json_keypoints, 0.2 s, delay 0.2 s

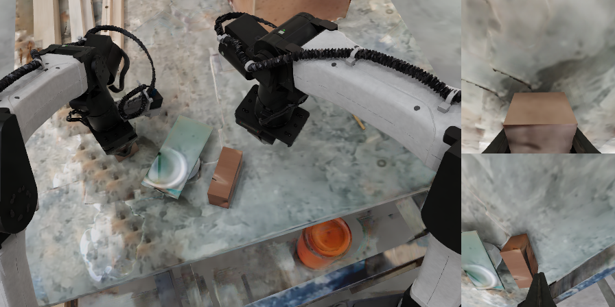R 316 -93 133, 6 4 -100, -63 -77 -7, 0. L 405 194 28, -1 0 -100, -88 -47 1, 51. Camera 2 1 718, 45 -5 -89, -13 -99 -2
{"right": {"points": [308.9, -98.8, 252.7, 322.5, -85.8, 133.7, 309.9, -101.2, 132.3]}, "left": {"points": [406.1, 193.3, 147.9, 373.4, 177.0, 28.2, 436.0, 210.3, 27.5]}}

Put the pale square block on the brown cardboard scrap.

{"right": {"points": [297.9, -58.4, 252.0, 331.4, -12.2, 137.5, 285.3, -87.6, 128.0]}, "left": {"points": [406.3, 193.2, 147.8, 377.4, 179.0, 28.2, 432.2, 208.2, 27.6]}}
